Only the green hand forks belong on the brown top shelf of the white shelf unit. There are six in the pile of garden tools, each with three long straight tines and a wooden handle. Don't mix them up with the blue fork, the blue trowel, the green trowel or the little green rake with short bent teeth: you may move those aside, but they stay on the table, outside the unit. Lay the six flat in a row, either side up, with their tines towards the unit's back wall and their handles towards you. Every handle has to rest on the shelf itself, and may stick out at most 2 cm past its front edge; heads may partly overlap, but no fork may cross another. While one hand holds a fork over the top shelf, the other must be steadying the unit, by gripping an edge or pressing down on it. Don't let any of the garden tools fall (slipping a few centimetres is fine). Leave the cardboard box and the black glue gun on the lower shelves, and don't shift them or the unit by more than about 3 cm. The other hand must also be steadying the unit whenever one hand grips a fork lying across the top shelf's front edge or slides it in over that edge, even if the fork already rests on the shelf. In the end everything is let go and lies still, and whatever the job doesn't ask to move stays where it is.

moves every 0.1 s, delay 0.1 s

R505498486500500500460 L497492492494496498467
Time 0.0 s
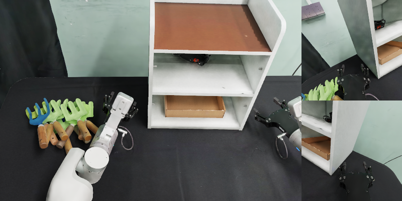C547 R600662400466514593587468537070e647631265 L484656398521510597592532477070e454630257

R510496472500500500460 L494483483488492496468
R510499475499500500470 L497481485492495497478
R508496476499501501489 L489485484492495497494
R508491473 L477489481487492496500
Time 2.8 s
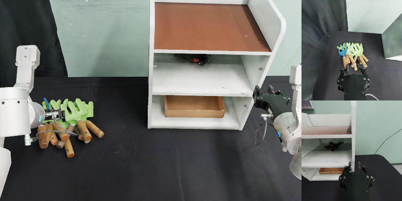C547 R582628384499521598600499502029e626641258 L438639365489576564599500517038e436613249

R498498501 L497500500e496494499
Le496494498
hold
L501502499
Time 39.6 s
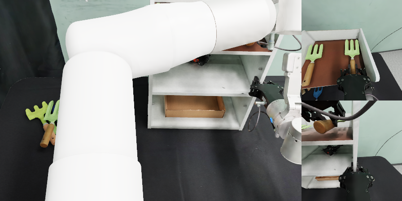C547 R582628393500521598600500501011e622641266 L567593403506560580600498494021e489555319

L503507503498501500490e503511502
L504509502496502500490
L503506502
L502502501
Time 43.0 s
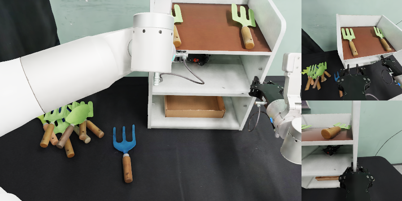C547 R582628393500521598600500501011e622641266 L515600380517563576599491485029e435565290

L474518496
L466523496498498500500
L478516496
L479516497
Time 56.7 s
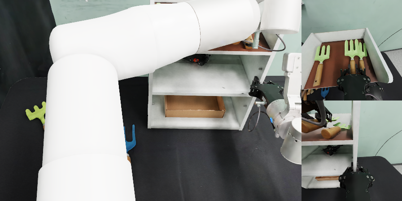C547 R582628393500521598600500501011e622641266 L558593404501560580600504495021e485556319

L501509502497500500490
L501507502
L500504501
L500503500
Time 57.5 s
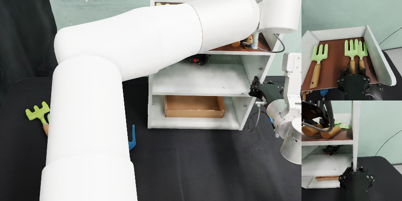C547 R582628393500521598600500501011e622641266 L559596405502563578600504495021e486557319

hold
hold
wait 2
L500500500499500500514
L500500500499500500508
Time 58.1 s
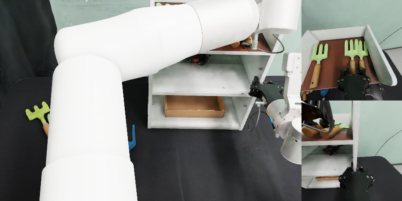C547 R582628393500521598600500501011e622641266 L559596405502563578600504495021e486557319

L500499500500500500506
hold
L495483489503501500500
L490467478506502500500
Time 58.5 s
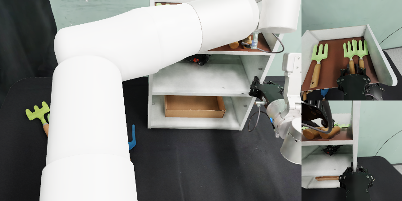C547 R582628393500521598600500501011e622641266 L558596404501563578600505494029e484557319

L482472475505504499500
L475487477501506498500
L469496479498506498500
L468498480498505499500
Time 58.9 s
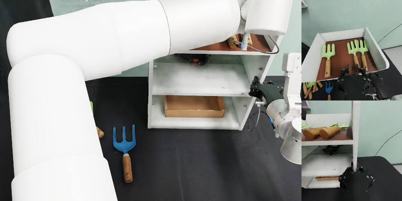C547 R582628393500521598600500501011e622641266 L552588396506560580599504489029e473554316

L468501481499504499500
L469503481498505499500
L468506483498504499500
L467509485498503499500
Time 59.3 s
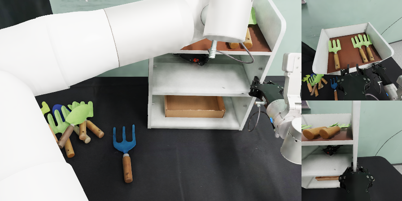C547 R582628393500521598600500501011e622641266 L538589387513562577598502481029e455556308

L467511486498503500500
L467514488497502500500
L467517490497502500500
L467518491497502500500
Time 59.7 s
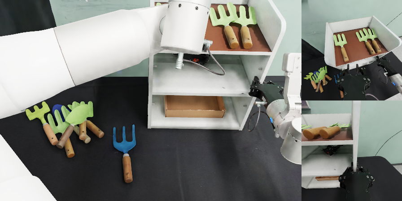C547 R582628393500521598600500501011e622641266 L525594382517564575597501477029e443559299

L468520492497501500500
L469521493497500500500
L469523493497500500500
L469523495497500501500
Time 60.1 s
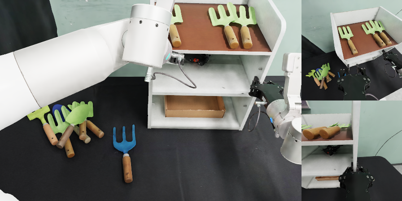C547 R582628393500521598600500501011e622641266 L513602379518567572597500475029e434563289

L469525495497500501500
L470525496497500500500
L470526496496500500500
L470525497496500501500
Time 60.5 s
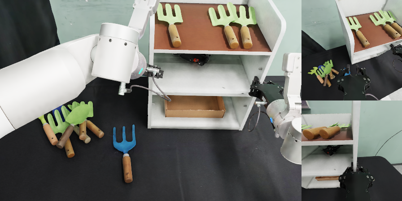C547 R582628393500521598600500501011e622641266 L501611377518570569597500474029e429567280

L469525498497499501500
L470526499497499500500
L470527498497499500500
L470527499497499501500
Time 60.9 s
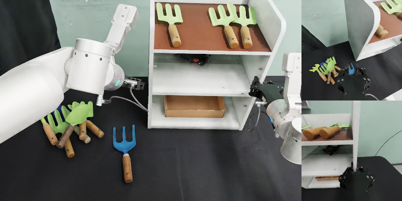C547 R582628393500521598600500501011e622641266 L490621377518572567596500474029e426569273

L470527499496499501500
L470527499496499500500
L470526498497499500500
L470526498497499501500
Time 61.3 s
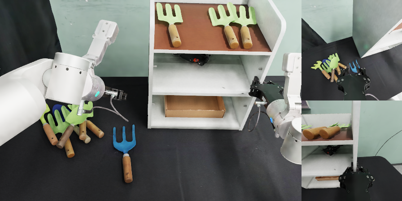C547 R582628393500521598600500501011e622641266 L479631377517575564597500474029e424571269

L470526499497499501500
L470526499
L470525498497499500500
L469526497496499500500
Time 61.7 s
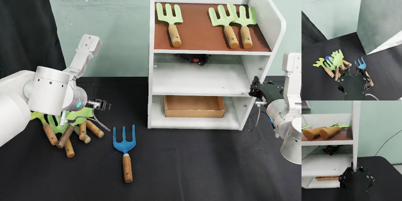C547 R582628393500521598600500501011e622641266 L467641377517577562597500474029e424572266

L469525498
L469525497498499501500e499507495
L469524496497500501500
L471522496497500500500
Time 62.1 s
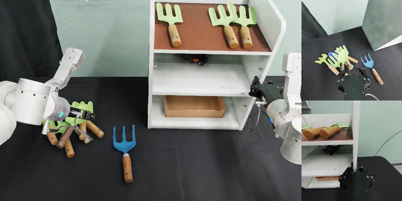C547 R582628393500521598600500501011e622641266 L456650376516579559596500474029e423574264

L480514498
L484511497
L485510497499500501500
L484511496
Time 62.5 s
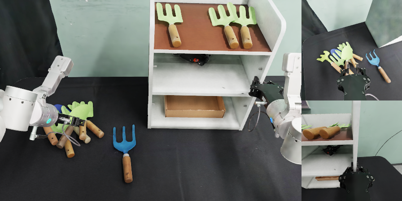C547 R582628393500521598600500501011e622641266 L448656375516580557596500473029e423575264

L488509497
L490507498
L491506498499500500500
L492505498
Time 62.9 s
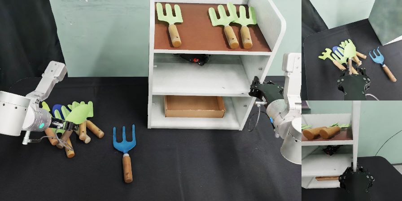C547 R582628393500521598600500501011e622641266 L444659374516581556596500473029e423575264

L493504499
L494504499
L494504499499500500500
L496503499
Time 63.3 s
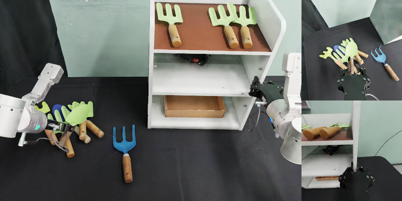C547 R582628393500521598600500501011e622641266 L441661373516581556596500473029e423575264

L498501500
hold
hold
L501510504498500501506
L502517507497501501506
